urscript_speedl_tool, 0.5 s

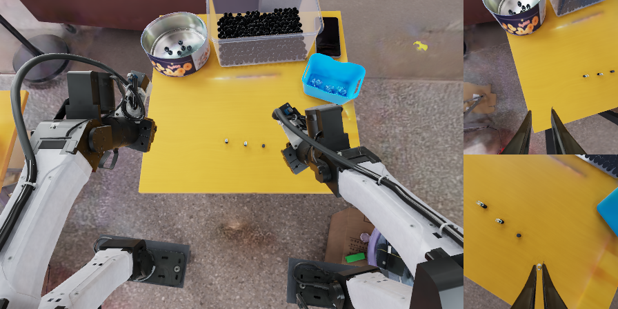R 123 650 247, -23 85 48, 84 -8 53, 7. L -213 562 264, 15 87 48, 96 0 -30, 26. Camera 713, -4 94 33, 100 4 0

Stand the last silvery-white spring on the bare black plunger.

speedl(in_tool([0.016, -0.048, 0.032, -0.37, 1.02, 0.32]), a=5) # right
rq_move(249) # right
speedl(in_tool([0.000, 0.000, 0.000, 0.00, 0.00, 0.00]), a=5) # left
rq_move(184) # left
